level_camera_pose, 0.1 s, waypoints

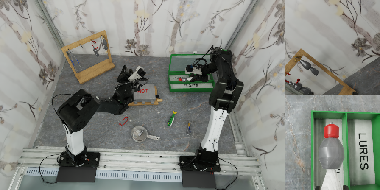R 314 793 610, -52 85 11, -1 -14 99, 24. L -71 687 589, -5 -7 100, 67 73 8, 40. Camera 903, 1 85 53, 100 -1 0
R578698402448585511499486599024 L482672397495493600567573508040

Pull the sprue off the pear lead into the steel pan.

R582702404453588512497485599000 L477678403483498599574565514040
